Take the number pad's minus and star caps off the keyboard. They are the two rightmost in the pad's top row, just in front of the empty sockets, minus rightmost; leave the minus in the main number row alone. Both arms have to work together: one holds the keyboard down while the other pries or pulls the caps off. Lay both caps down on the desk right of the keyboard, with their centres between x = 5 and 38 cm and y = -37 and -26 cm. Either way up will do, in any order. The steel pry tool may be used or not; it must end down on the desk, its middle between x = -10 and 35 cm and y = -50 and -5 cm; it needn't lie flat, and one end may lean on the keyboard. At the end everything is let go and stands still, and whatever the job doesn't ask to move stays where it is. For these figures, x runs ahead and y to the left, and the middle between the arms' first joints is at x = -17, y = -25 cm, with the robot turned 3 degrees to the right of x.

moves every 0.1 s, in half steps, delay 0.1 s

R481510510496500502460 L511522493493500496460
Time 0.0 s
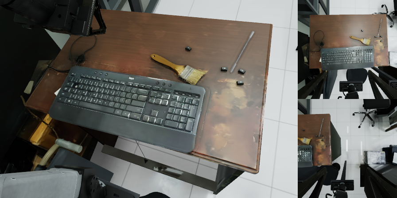C560 R584565281516589544594500465093 L456567330517590540594498466093

R461518519493498505460 L521542487485502493460
R440530531491498508460 L532568480478504489460
R432540535487500510476 L542574475474504484460
R435544535485504511487 L546574476475502480460
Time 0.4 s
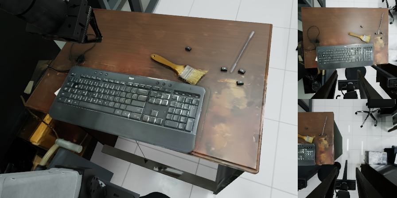C560 R578567283514589543595501468044 L457573329518592534594495465045

R437542536485506509500 L548572477477502478475
R438542534485508509500 L548572477477502478492
R437540536485506509500 L548572477475502480500
R436542533487508510500 L548572477474502478500
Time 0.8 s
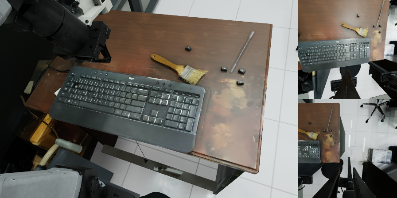C560 R565574290507593535596504471031 L463588324526595519592482465000

R436544533487508510500 L548576480472502477500
R436542533488506508500 L545580480471502479500
R435544535486506507500 L545580480471502479500
R435546535486504507500 L545580480471502479500
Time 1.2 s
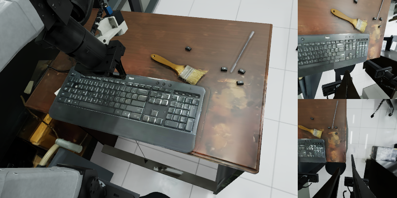C560 R555579296503596529596506471031 L468599321532594506590471468000

R435542535486504507500 L542580480472502477500
R435540535488504508500 L539580481474502478500
R431536536490504510500 L538580482475502480500
R430534538491502511500 L537578484477502481500
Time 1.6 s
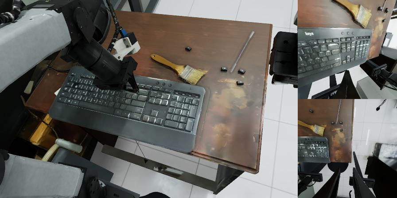C560 R545588301500598521596506471031 L472613319540591493587460472000

R428536537490502512500 L533572486484502484500
R427540535488502511500 L529566487490502490500
R428542534488502511500 L525558489495500491500
R426544533487500513500 L521546494496500492500
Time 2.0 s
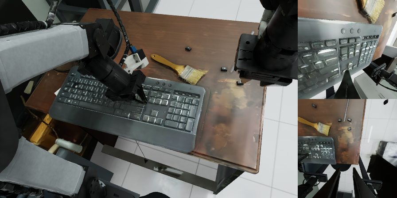C560 R533596308495599514595509471031 L476627317544588485585453474000

R428546531487500513500 L515538494497500495500
R432546529487500513500 L512530495497500495500
R431552526488500511500 L510528490495500496500
R434554523490500510500 L509530486493498496500
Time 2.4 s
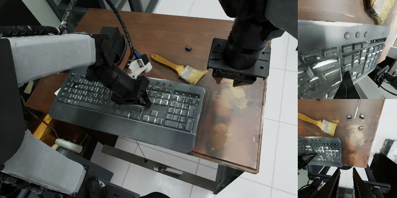C560 R523604313491599508595511471031 L477633318545588486584452474000

R438552522491500508500 L507528488493498496500
R453538516495500506500 L506530487493500496500
R463534513 L503530487493500499500
R471530510 L500530487493500502500
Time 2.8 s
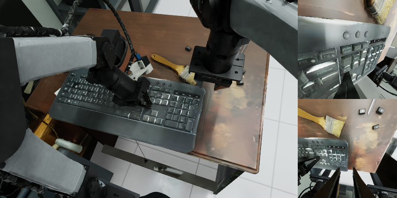C560 R515612317488599504595513472031 L478634318548586485583450475000

R474534507 L497530487495500503500
R476538501494500501500 L496530489493500505500
R480538496492500501500 L495528488495500506500
R486532491490500500500 L495528488495500506500
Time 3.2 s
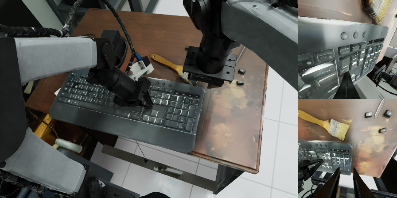C560 R512615320486599507595515472031 L479634317550585485582448475000

R489530488491500498500 L493528489495500506500
R489528488493500499500 L493528489495500506500
R487530487493500499500 L493528489495500506500
R489534488493500499500 L493528489495500506500
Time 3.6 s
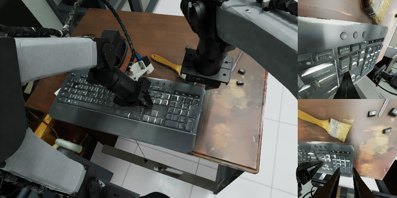C560 R511617320486599507595515471031 L479634317550585485581448475000

R489530488491500498500 L493528489495500506500
R492526488491500498500 L493528489494500508500
R493520486491500498500 L493528489494500508500
R495516488493500499500 L493528489494500508500
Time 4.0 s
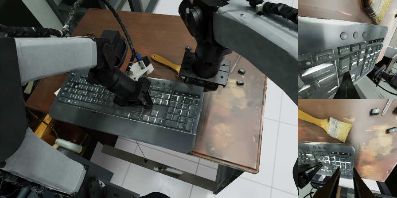C560 R510619320486599507594515471031 L479634317550585485581448475000

R496514486493500499500 L493528489495500506500
R496516486493498499500 L493528489495500506500
R496514486493498499500 L493528489495500506500
R496512489493498499500 L493528489494500508500
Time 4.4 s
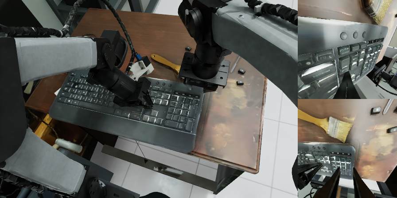C560 R510620320486599506594515471031 L479634317550585485581448475000

R499506492 L493528489494500508500
R501502496 L493528489495500506500
R503498497 L493528489495500506500
R501496498 L493528489495500506500
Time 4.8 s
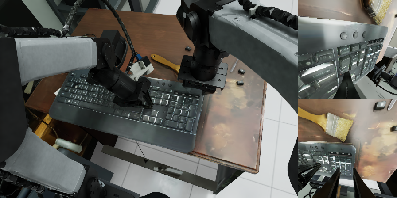C560 R509622319486599504595514471031 L479634317550585485581448475000

L493528489494500508500
L493528489494500508500
R500496503 L493528489495500506500
R500496503 L493528489495500506500
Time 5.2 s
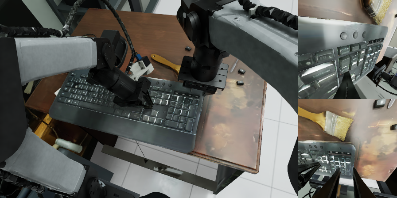C560 R510622319487599503595514471031 L479634317550585485581448475000

R499496504 L493528489495500506500
R499496504 L493528489494500508500
R499496504 L493528489494500508500
R500496503 L493528489494500508500
L493528489495500506500
L493528489495500506500
L493528489495500506500
R496510492 L493528489495500506500
R493518484 L493528489494500508500
R492522481 L493528489494500508500
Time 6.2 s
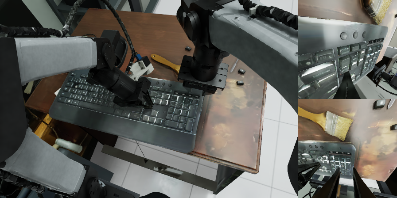C560 R510622319487599503595514471031 L479634317550585485581448475000

R491518485 L493528489494500508500
R491510495506500502500 L493528489495500506500
R494508501507502501500 L493528489495500506500
R496508499507502501500 L493528489495500506500
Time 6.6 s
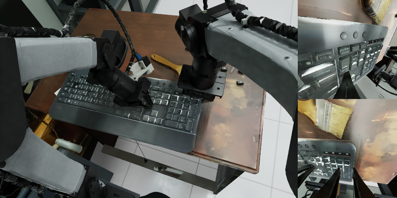C560 R509627316487599501595512471031 L479634317550585485581448475000

R494504498506500502500 L493528489495500506500
R495506496 L493528489494500508500
R496506499 L493528489494500508500
R497504497 L493528489494500508500
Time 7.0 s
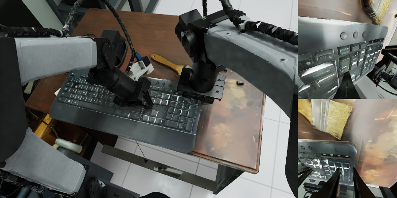C560 R509630316487599501595513471031 L479634317550585485581448475000

L493528489495500506500
R497496497 L493528489495500506500
R497494497 L493528489495500506500
R498494496 L493528489494500508500
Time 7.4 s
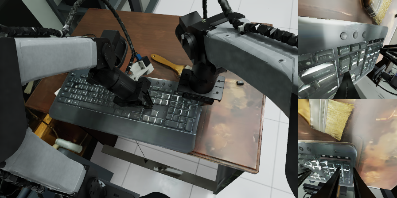C560 R509631316487599502595513471031 L479634317550585485581448475000

R498492496 L493528489494500508500
R498490499 L493528489495500506500
R497490500 L493528489495500506500
R499492502 L493528489495500506500
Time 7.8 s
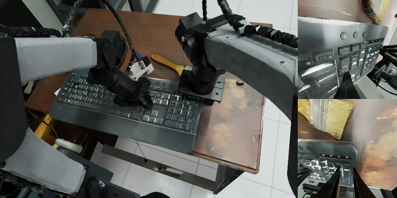C560 R508630316486599503595514472031 L479634317550585485581448475000

L493528489494500508500
L493528489494500508500
L493528489495500506500
R501508498497502497500 L493528489495500506500
R503518497495500496500 L493528489495500506500
R503526497493500496500 L493528489494500508500
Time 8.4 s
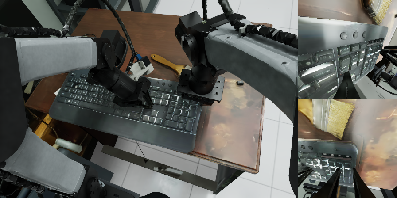C560 R508630316486599503595514471031 L479634317550585485581448475000

R502534494491500495500 L493528489494500508500
R502536494491500495500 L493528489494500508500
R504540493490500497500 L493528489495500506500
R504540493490500497500 L493528489495500506500
R504538493491500495500 L493528489495500506500
R504536493491500495500 L493528489494500508500
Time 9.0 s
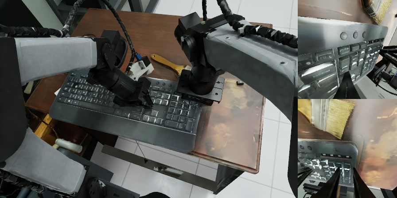C560 R508630316486599503595514471031 L479634317550585485581448475000

R504536493490500497500 L493528489494500508500
R498536493488500495485 L493528489495500506500
R493536496491500495485 L493528489495500506500
R488528498493500496492 L493528489495500506500
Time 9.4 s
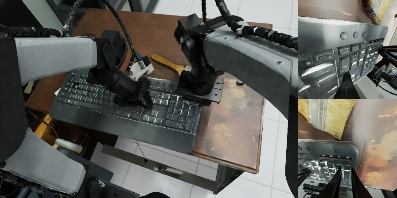C560 R508631315487599502595513471021 L479634317550585485581448475000

R493532496490500490500 L493528489494500508500
R493534496488498483500 L493528489494500508500
R494536495487498479500 L493528489495500506500
R497538495486498476500 L493528489495500506500
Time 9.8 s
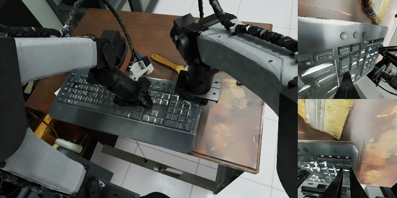C560 R508631315492600499595507470017 L479634317550585485581448475000

R499540494488500480500 L493528489495500506500
R501542493489500485500 L493528489494500508500
R501542493490500490484 L493528489494500508500
R501542493489500494484 L493528489495500506500
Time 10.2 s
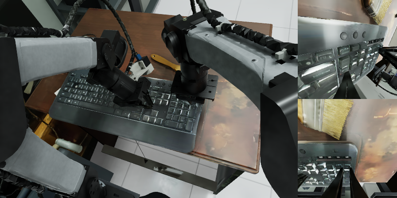C560 R508631315500600497595499470015 L479634317550585485581448475000

R498540493491500495488 L493528489495500506500
R497540495491498495488 L493528489495500506500
R497540495491498495488 L493528489494500508500
R497540495493498496490 L493528489494500508500
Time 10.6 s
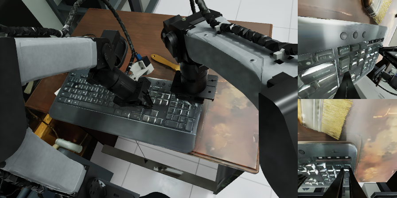C560 R508631315501600497595498470014 L479634317550585485581448475000

R497540495491498498490 L493528489495500506500
R497540495491498498490 L493528489495500506500
R498540493491498498490 L493528489495500506500
R497540495491498498490 L493528489494500508500
R497540495491498498490 L493528489494500508500
R498540493491498498490 L493528489494500508500
R497540495491498498490 L493528489495500506500
R499542492490498497514 L493528489495500506500
R502544491490498497500 L493528489495500506500
R502546491490498497500 L493528489494500508500
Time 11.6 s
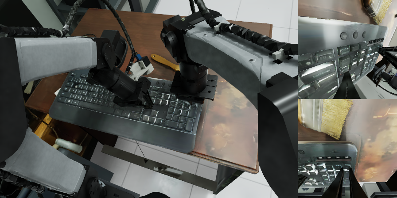C560 R509631315502600497595497470020 L479634317550585485581448475000

R495546493490498500491 L493528489494500508500
R495546493490500500491 L493528489495500506500
R495546493490500500495 L493528489495500506500
R498546493491498498483 L493528489495500506500
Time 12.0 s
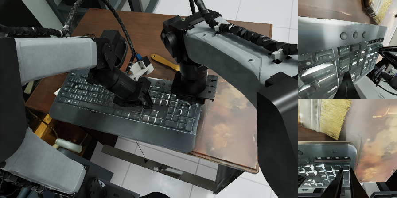C560 R508631315502600497595497470018 L479634317550585485581448475000

R499546492490498497483 L493528489494500508500
R501546493490498497486 L493528489494500508500
R502546491490498497486 L493528489495500506500
R502546491490498497486 L493528489495500506500
R502546491490498497490 L493528489495500506500
R500546490490498497490 L493528489494500508500
R500546490490500497490 L493528489494500508500
R500546490490500497490 L493528489495500506500
R502546488488498495490 L493528489495500506500
R502546488490498497490 L493528489495500506500
R500546490490498497490 L493528489494500508500
R500546490490498497490 L493528489494500508500
R498520496496498499490 L493528489494500508500
R496494502503498503490 L493528489495500506500
R495482503506498505490 L493528489495500506500
R492470506509498508490 L493528489495500506500
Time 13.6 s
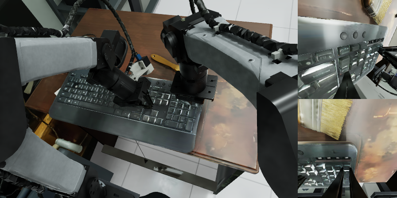C560 R508631315501600497595498470015 L479634317550585485581448475000

R492454509514498509490 L493528489494500508500
R491440514518498510490 L493528489494500508500
R515440510515498510490 L493528489495500506500
R543452502509498505490 L493528489495500506500
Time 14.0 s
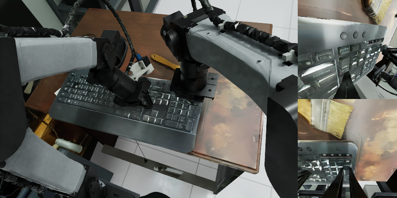C560 R507627316498600501595502470015 L479634317550585485581448475000

R574480491500498500490 L493528489495500506500
R594498490495498496490 L493528489494500508500
R583502491495498496490 L493528489494500508500
R570510493 L493528489494500508500
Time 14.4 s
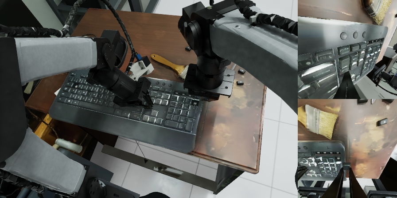C560 R517624315498600501595502469015 L479634317550585485581448475000

R558516496501494498490 L493528489495500506500
R552520496501494498490 L493528489495500506500
R543514504501494498490 L493528489494500508500
R533514507503494500490 L493528489494500508500
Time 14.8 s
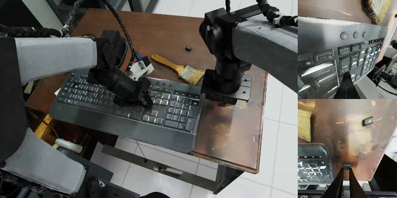C560 R525629312499600498595501469015 L479634317550585485581448475000

R522516508504496498490 L493528489495500506500
R516522503 L493528489495500506500
R515520504 L493528489495500506500
R516518506 L493528489494500508500
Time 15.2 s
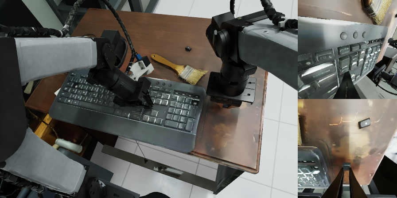C560 R528632312499600498595501470015 L479634317550585485581448475000

R515516507 L493528489494500508500
R516518506 L493528489494500508500
R515520504 L493528489495500506500
R516518503 L493528489495500506500
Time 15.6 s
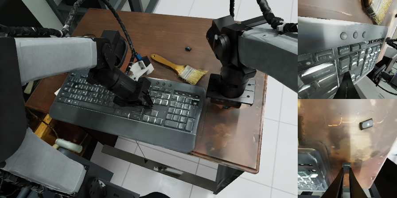C560 R528633313498600500596502470015 L479634317550585485581448475000

R516514503 L493528489495500506500
R516512503 L493528489494500508500
R514512501 L493528489494500508500
R516510500 L493528489495500506500
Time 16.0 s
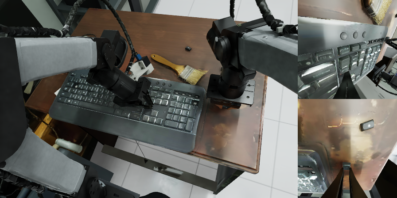C560 R528634313498600501596502471015 L479634317550585485581448475000

R514510499 L493528489495500506500
R510510498 L493528489494500508500
R503510497 L493528489494500508500
R500508497 L493528489495500506500
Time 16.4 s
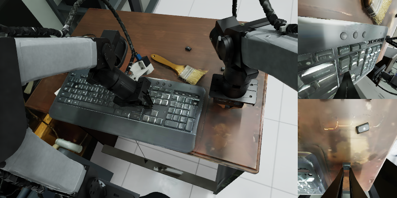C560 R530635313499600501596501471015 L479634317550585485581448475000

R500504497 L493528489495500506500
R500504497 L493528489495500506500
R500504497 L493528489494500508500
R500504497 L493528489494500508500
R500504497 L493528489495500506500
R500504497 L493528489495500506500
R500504497 L493528489495500506500
R500504497 L493528489494500508500
R500504497 L493528489494500508500
R501504498 L493528489494500508500
R501504498499500502514 L493528489495500506500
R501504498499500502512 L493528489495500506500
R500504497497498500510 L493528489495500506500
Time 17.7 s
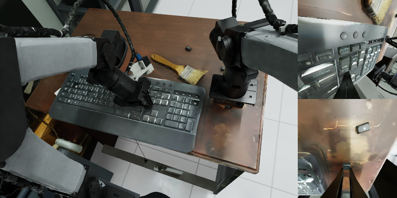C560 R530636313499600500596500471021 L479634317550585485581448475000

R497494503 L493528489494500508500
R498490506 L493528489494500508500
R499490504 L493528489495500506500
R498468506 L493528489495500506500
R499446504 L493528489495500506500
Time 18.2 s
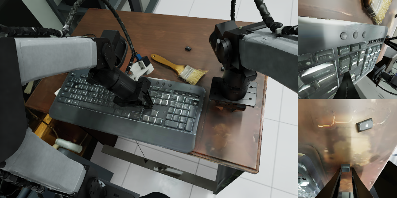C560 R530637312500600498596500472026 L479634317550585485581448475000

R482422509505500507500 L493528489494500508500
R467408509507502511500 L493528489494500508500
R441414508507502514504 L493528489495500506500
R421422508509502515500 L493528489495500506500
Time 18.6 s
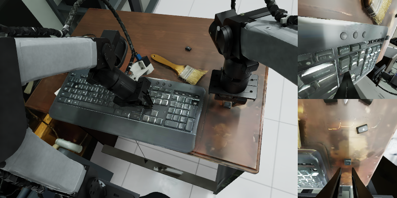C560 R529630314499600498596501472027 L479634317550585485581448475000

R414436504509502515500 L493528489495500506500
R409458503506502515500 L493528489494500508500
R417476507504506517500 L493528489494500508500
R423488509504506514500 L493528489494500508500
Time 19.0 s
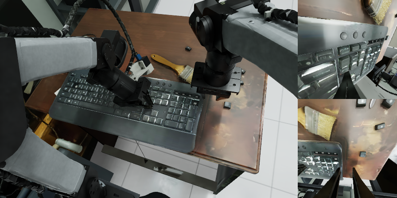C560 R517623316493600502596507474030 L479634317550585485581448475000

R440498507501506511500 L493528489495500506500
R450510508502506510500 L493528489495500506500
R457512511504506508500 L493528489495500506500
R461512512505504509500 L493528489494500508500
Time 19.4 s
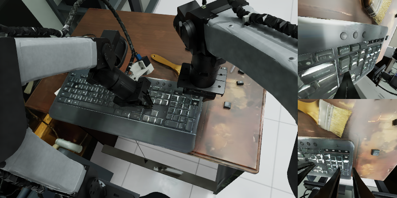C560 R509624316490599501596510472030 L479634317550585485581448475000

R463514511504504508500 L493528489494500508500
R467512509504502508500 L493528489495500506500
R472512505503502505500 L493528489495500506500
R476514504503502505500 L493528489495500506500
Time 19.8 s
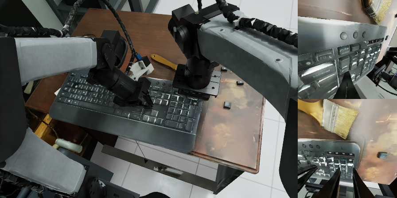C560 R507626317489599502595511472030 L479634317550585485581448475000

R477516502 L493528489494500508500
R482520500 L493528489494500508500
R482516500 L493528489494500508500
R483510499 L493528489495500506500
